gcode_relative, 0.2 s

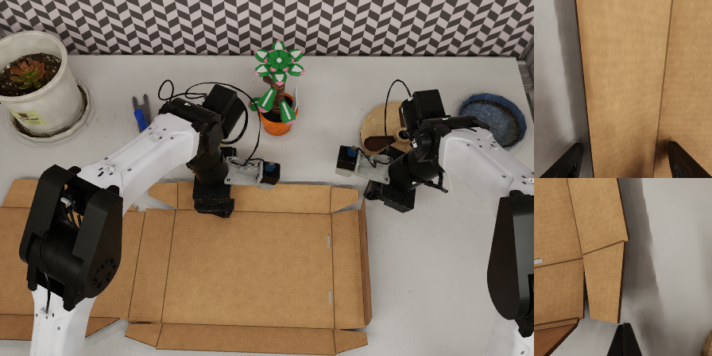R 389 -191 34, 6 39 -92, 98 -22 -3, 0. L 394 79 16, -2 -16 -99, -100 2 2, 72. Camera -1 -5 851, 46 1 -89, 1 -100 0

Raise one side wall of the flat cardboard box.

T1 G91 G1 X-5.0 Y16.7 Z8.2 A0.0 B0.2 C-0.3 S0.0
T2 G91 G1 X0.0 Y0.0 Z0.0 A0.0 B0.0 C0.0 S71.7
